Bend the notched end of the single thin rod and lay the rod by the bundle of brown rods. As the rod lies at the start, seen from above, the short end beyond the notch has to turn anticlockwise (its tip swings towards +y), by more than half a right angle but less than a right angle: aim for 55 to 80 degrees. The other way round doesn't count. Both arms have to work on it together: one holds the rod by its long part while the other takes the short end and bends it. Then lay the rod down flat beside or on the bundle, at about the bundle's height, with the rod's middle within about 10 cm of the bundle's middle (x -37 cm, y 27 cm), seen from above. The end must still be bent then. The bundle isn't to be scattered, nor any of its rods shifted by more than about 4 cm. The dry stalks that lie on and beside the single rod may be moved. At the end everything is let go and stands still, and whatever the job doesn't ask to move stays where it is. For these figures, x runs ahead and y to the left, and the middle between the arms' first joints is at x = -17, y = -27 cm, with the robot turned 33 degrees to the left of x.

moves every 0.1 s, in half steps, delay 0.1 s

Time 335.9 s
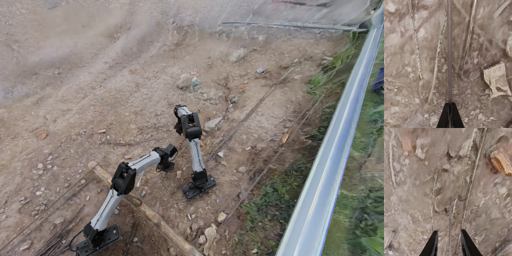C549 R491777474502600502595499467030 L469789410504599516594502466005

R500548496 L504490506
R498538499 L504490506
R499534497 L504490506
R499536493 L504490506
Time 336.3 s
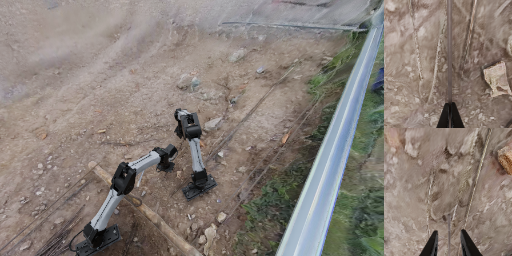C549 R491784474502600502595499467030 L468789410503599515594502466005

R500538489 L506490507
R500534489 L505488509
R500526491 L505488509
R500524491 L505488509
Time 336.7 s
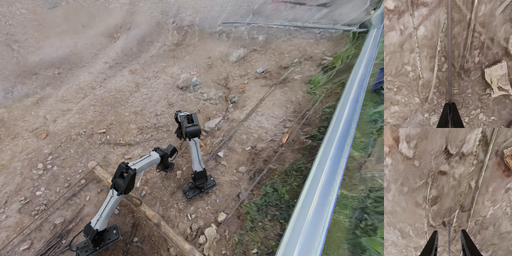C549 R491788474502600502595499467030 L468789410503599515594502466005

R500526491 L505488509
R501530487 L507488510
R501524487 L505488509
R501518487 L505488509
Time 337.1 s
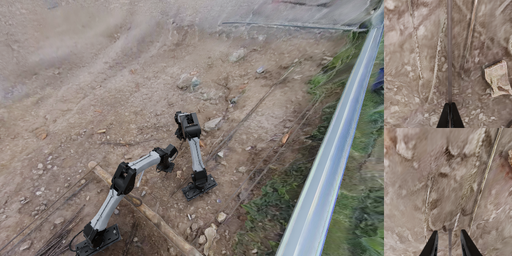C549 R491790474502600503595499467030 L468789410503599515594502466005

R500512489 L505488509
R500510489 L505488509
R501510487 L505488509
R501510487 L505488509
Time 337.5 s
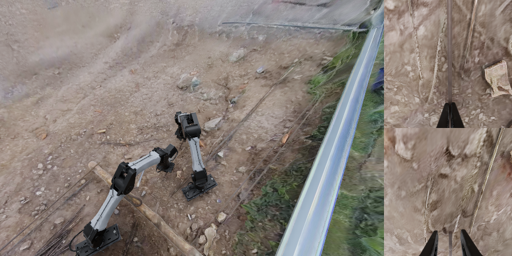C549 R491791474501600503595500467030 L468789410503599515594502466005

R501510487 L505488509
R501510487 L505488509
R501510487 L505488509
R501510487 L505488509
R500508491 L505488509
R498504495 L505488509
L504490506
